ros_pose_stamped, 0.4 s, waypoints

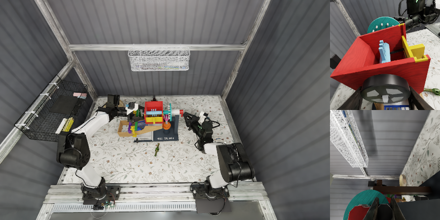R 399 -189 200, 87 50 0, 0 0 -100, 16. L 386 78 237, 10 -96 -26, -96 -2 -29, 61. Camera -119 -55 894, 63 0 -78, -1 -100 -1
right_pose: {position: {x: 0.3993, y: -0.1889, z: 0.2000}, orientation: {x: -0.612, y: 0.351, z: -0.355, w: 0.613}}
right_gripper: {position: 0.0161}
left_pose: {position: {x: 0.3857, y: 0.0784, z: 0.2371}, orientation: {x: 0.503, y: -0.615, z: 0.508, w: 0.332}}
left_gripper: {position: 0.0612}

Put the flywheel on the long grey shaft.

right_pose: {position: {x: 0.3940, y: -0.1804, z: 0.2000}, orientation: {x: -0.622, y: 0.334, z: -0.338, w: 0.622}}
right_gripper: {position: 0.0000}
left_pose: {position: {x: 0.3809, y: 0.0752, z: 0.2393}, orientation: {x: 0.492, y: -0.617, z: 0.507, w: 0.347}}
left_gripper: {position: 0.0736}
